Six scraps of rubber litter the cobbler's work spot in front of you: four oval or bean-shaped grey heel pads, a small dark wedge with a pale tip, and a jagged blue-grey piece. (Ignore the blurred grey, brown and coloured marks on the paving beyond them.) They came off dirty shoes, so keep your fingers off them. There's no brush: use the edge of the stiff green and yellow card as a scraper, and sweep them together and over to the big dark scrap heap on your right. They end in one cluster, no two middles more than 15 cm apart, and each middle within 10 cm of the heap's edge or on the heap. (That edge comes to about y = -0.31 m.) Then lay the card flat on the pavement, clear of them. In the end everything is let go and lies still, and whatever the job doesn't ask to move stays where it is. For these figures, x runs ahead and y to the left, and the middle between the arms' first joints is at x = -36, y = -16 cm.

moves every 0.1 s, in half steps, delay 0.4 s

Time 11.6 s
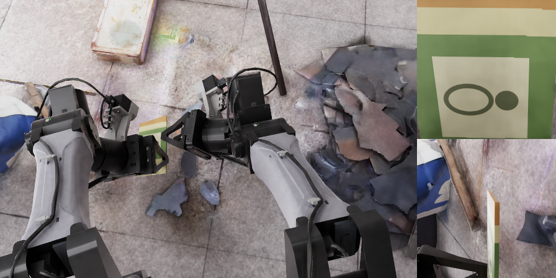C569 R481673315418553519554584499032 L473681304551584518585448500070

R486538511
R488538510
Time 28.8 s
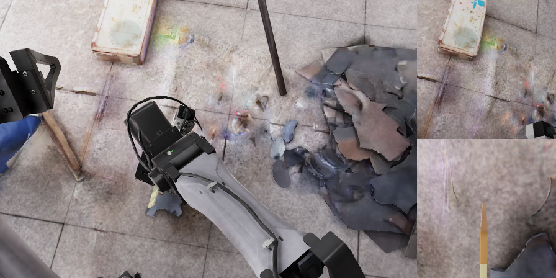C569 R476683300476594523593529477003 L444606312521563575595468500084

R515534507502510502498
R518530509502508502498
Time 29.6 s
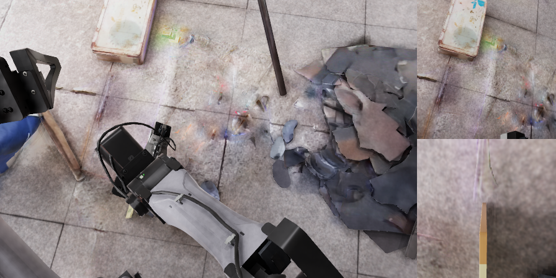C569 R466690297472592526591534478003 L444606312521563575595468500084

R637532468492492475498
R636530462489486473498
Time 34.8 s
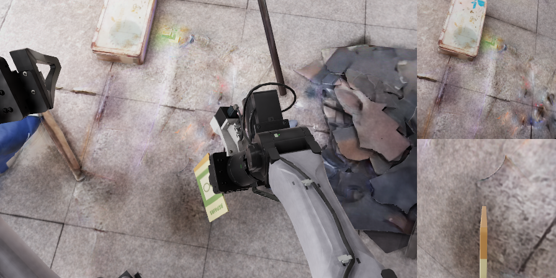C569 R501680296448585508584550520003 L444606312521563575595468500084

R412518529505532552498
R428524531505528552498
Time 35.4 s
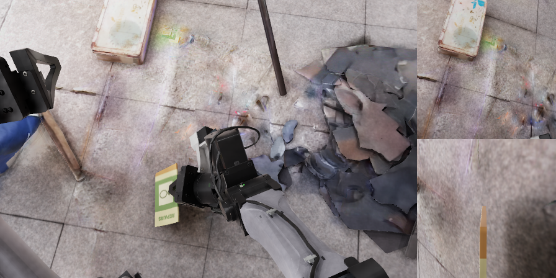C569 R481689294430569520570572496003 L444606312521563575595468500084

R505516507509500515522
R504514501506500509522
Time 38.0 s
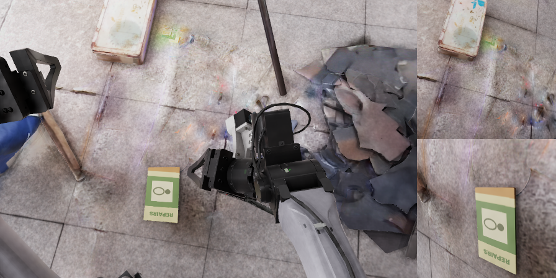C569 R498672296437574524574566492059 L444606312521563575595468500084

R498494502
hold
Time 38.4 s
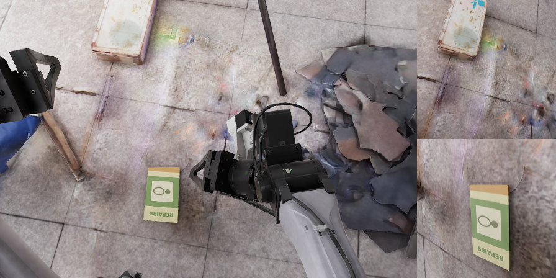C569 R499672296439575524576564493059 L444606312521563575595468500084

hold
hold
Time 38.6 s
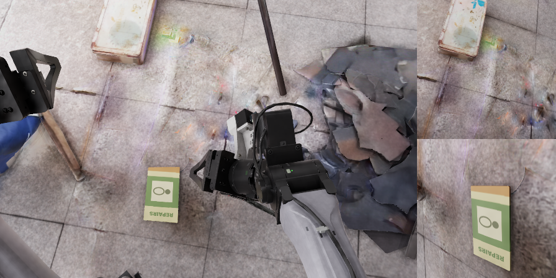C569 R499672296439575525576564494059 L444606312521563575595468500084

hold
hold
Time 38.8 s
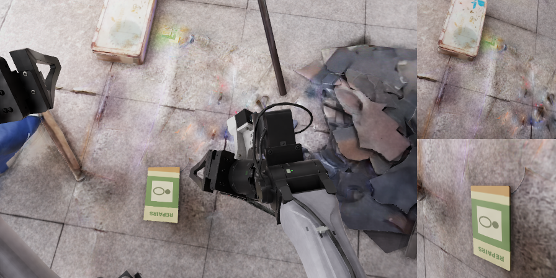C569 R499672296439575525576564494059 L444606312521563575595468500084

hold
hold
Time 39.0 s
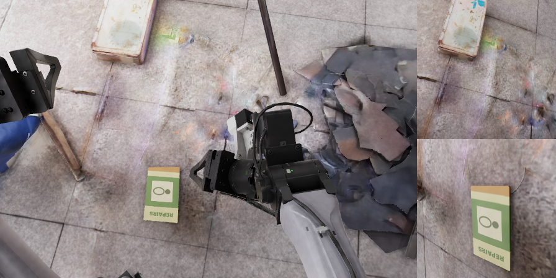C569 R499672296439575525576564494059 L444606312521563575595468500084

hold
hold
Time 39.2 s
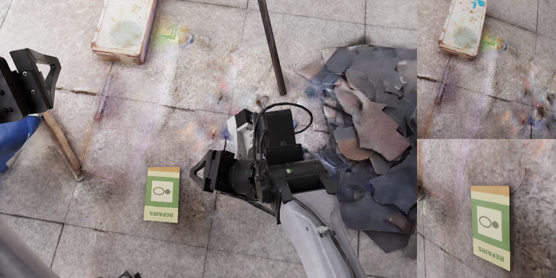C569 R499672296439575525576564494059 L444606312521563575595468500084

hold
hold
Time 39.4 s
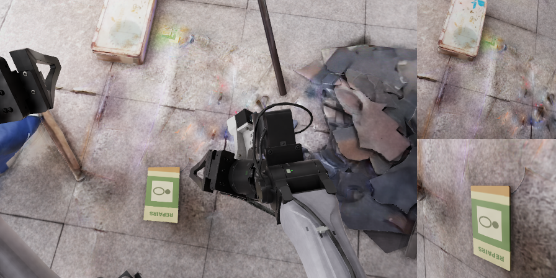C569 R499672296439575525576564494059 L444606312521563575595468500084

done
